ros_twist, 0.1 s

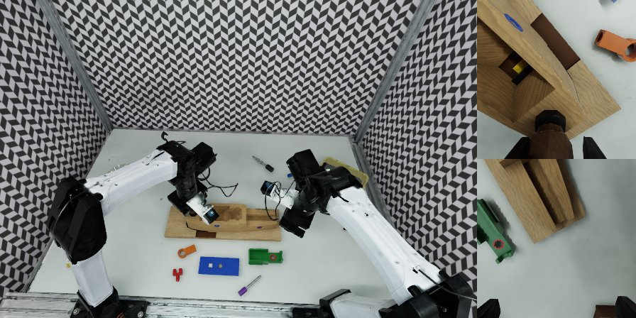R 238 -201 176, 24 10 -97, 88 -44 17, 91. L 278 106 114, -1 1 -100, -76 65 2, 42. Camera -110 -51 817, 65 2 -76, 4 -100 1

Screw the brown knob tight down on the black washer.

right_twist: {linear: {x: 0.000, y: 0.000, z: 0.000}, angular: {x: 0.00, y: 0.00, z: 0.00}}
right_gripper: {position: 0.092}
left_twist: {linear: {x: 0.003, y: 0.001, z: 0.000}, angular: {x: 0.01, y: -0.01, z: 1.86}}
left_gripper: {position: 0.042}
